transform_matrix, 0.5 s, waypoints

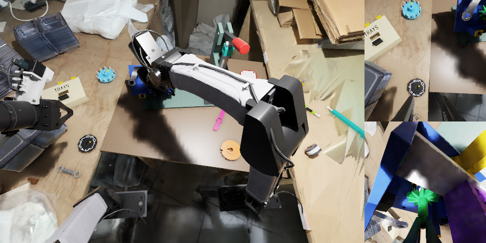R 403 97 135, 51 29 -81, -57 -59 -57, 8. L 242 317 226, 52 -8 -85, -15 -99 0, 35. Camera 32 10 599, 41 -4 -91, -6 -100 1
right matrix: 0.645 -0.570 0.509 0.403 -0.753 -0.590 0.292 0.097 0.134 -0.571 -0.810 0.135; gripper: 0.008
left matrix: 0.844 -0.148 0.516 0.242 -0.125 -0.989 -0.078 0.317 0.522 0.001 -0.853 0.226; gripper: 0.035

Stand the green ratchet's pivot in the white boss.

right matrix: 0.651 -0.567 0.505 0.401 -0.749 -0.589 0.304 0.097 0.125 -0.576 -0.808 0.135; gripper: 0.019
left matrix: 0.842 -0.144 0.520 0.243 -0.122 -0.990 -0.076 0.317 0.526 0.001 -0.851 0.227
